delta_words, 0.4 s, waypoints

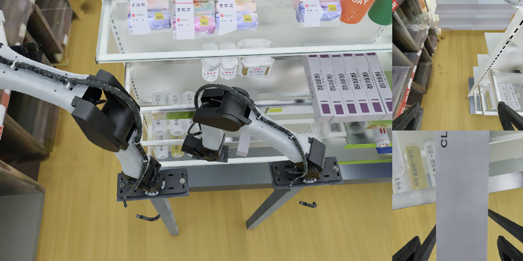R 58 1106 451, 5 91 40, 99 0 -12, 93. L -426 556 490, -7 54 84, 100 0 9, 93. Camera 1132, 0 90 44, 100 0 0

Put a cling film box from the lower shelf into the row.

R right 1 down 1 near 1 tipaway 0 close 40 L right 0
